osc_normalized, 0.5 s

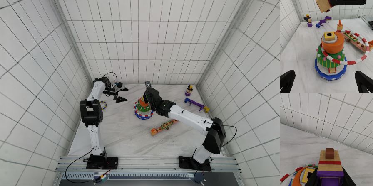R 397 -6 293, 92 12 -36, 21 -95 23, 31. L 418 163 229, 3 -93 -37, -100 0 -9, 91. Camera -129 61 893, 65 0 -76, 0 -100 0

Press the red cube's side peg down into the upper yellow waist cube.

[-0.043, 0.101, -0.104, 0.150, -0.199, -0.028, 1.00, 0.001, 0.000, 0.001, 0.000, -0.003, -0.002, -0.99]
